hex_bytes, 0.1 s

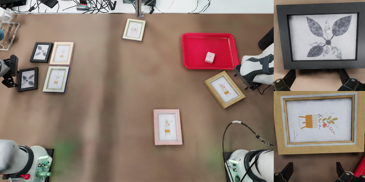R 574 936 415, 0 100 0, -45 0 89, 89. L -765 964 463, 0 100 0, 17 -1 -98, 89. Camera 973, -2 93 37, 100 3 0

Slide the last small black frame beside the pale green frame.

8008008008008008000008577E580280080988D000
